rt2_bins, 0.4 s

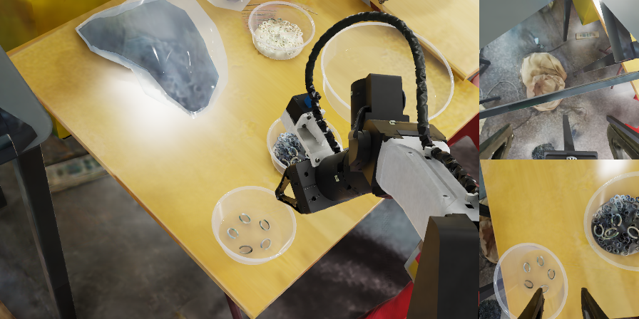R 281 -225 81, 41 28 -87, 19 -96 -21, 40. L 270 244 312, 46 1 -89, 2 -100 -1, 93. Camera -107 74 835, 50 -27 -83, -32 -94 11

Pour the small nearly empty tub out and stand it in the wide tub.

0 127 130 126 129 128 129 144 128 128 128 128 128 128 0
